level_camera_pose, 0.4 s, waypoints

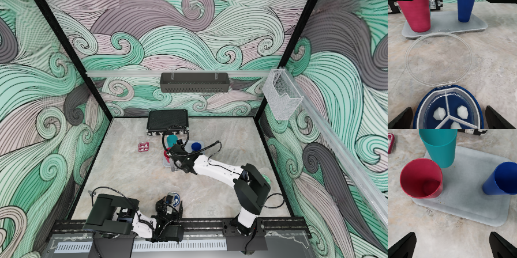R -55 768 421, -15 82 55, 96 -1 29, 92. L -103 886 246, 21 41 89, 97 0 -23, 91. Camera 898, 1 77 64, 100 -1 0
R486692355485582555596499529092 L474722312521541589597500477091

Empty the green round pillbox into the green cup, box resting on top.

R527691340497580560600498508093 L473722312520544588597501477092
